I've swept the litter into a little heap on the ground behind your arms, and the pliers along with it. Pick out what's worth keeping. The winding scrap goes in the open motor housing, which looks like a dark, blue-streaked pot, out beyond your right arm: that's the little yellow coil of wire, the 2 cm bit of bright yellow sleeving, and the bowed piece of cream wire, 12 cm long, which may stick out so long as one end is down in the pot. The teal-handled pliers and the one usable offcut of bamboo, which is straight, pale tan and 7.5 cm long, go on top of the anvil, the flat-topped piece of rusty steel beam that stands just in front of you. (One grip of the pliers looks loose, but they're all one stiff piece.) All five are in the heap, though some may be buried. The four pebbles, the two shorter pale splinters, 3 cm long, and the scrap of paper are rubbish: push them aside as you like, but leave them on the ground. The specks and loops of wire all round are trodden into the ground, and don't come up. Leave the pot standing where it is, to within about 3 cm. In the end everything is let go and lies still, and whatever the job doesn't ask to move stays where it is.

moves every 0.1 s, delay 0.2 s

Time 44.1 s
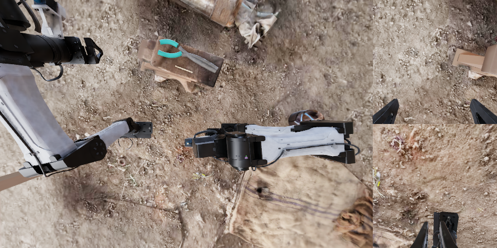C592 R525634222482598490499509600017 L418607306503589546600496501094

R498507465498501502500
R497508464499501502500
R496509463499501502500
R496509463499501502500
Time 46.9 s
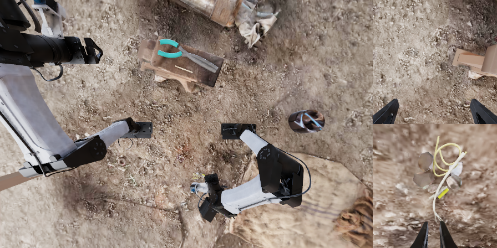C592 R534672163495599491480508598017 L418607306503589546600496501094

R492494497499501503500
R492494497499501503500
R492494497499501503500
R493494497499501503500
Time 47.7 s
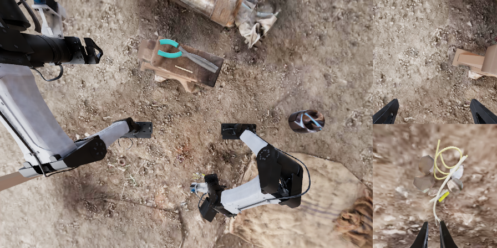C592 R532672162493599491481508598017 L418607306503589546600496501094

R499498500
R500498499
R500498499
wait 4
R500506500502500497500
R499511501504500495500
R500515501506500494500
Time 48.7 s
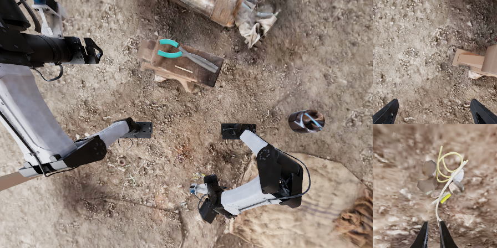C592 R532671162492599490481508598017 L418607306503589546600496501094

R503520504507499493500
R506519506507499493500
R506516505505499494500
R506512504504499495500
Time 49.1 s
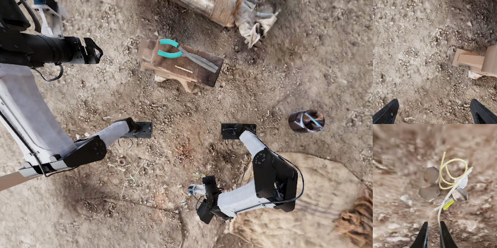C592 R530675161495600494481505598017 L418607306503589546600496501094

R505513504504499495500
R505514504504499495500
R506514504504499495500
R506513505504499495500
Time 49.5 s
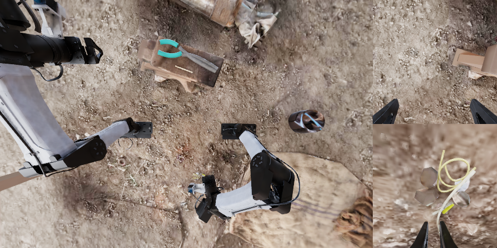C592 R530677161496600496481503598017 L418607306503589546600496501094

R505510504503499496500
R505508504502499496500
R505507504502499496500
R505507504502499496500
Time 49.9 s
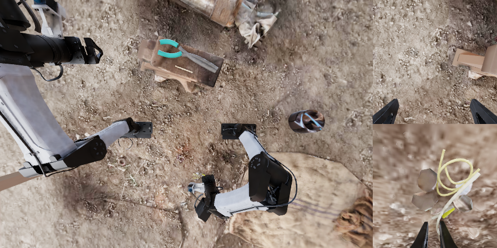C592 R531678161497600497481502598017 L418607306503589546600496501094

R505507504502499496500
R505507503502499497500
R504505503502499498500
R503502502
R503501501
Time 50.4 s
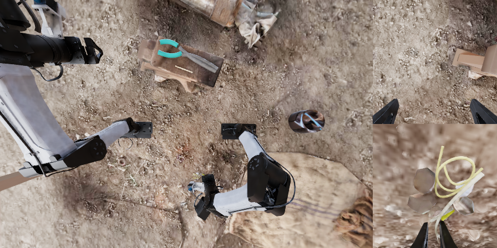C592 R531679161499600499481501598017 L418607306503589546600496501094

R503502502
R502501501
R501501501
R501501501
R501501502
R501501502
R501501502
R501501502
R501501501
R501501502500500499483
R501501502500500499483
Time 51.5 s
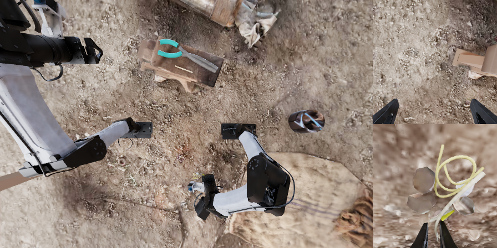C592 R531679161499600499481501598017 L418607306503589546600496501094

hold
hold
hold
R501496501
